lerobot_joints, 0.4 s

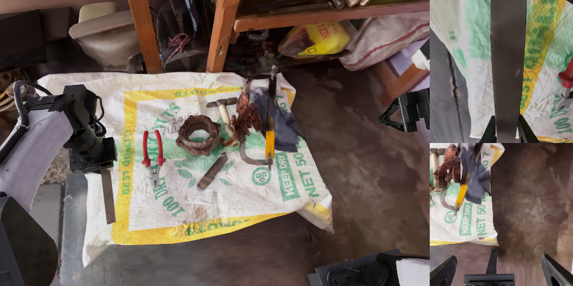R joints -13 77 99 -86 -5 -11, 270 -357 306, 45 -1 -89, -2 -100 0, 92. L joints -5 116 97 -71 -2 -11, 387 289 92, 1 5 -100, 11 -99 -5, 24. Camera 73 58 679, 49 -10 -87, -20 -98 0
{"right_j1.pos": -13.4, "right_j2.pos": 77.4, "right_j3.pos": 98.6, "right_j4.pos": -85.6, "right_j5.pos": -5.0, "right_j6.pos": -10.6, "right_grip.pos": 100, "left_j1.pos": -4.6, "left_j2.pos": 116.2, "left_j3.pos": 96.7, "left_j4.pos": -70.8, "left_j5.pos": -2.3, "left_j6.pos": -10.6, "left_grip.pos": 26}

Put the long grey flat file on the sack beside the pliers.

{"right_j1.pos": -13.4, "right_j2.pos": 77.4, "right_j3.pos": 98.6, "right_j4.pos": -85.6, "right_j5.pos": -5.0, "right_j6.pos": -10.6, "right_grip.pos": 100, "left_j1.pos": -1.8, "left_j2.pos": 122.2, "left_j3.pos": 96.6, "left_j4.pos": -66.1, "left_j5.pos": -3.9, "left_j6.pos": -1.6, "left_grip.pos": 0}
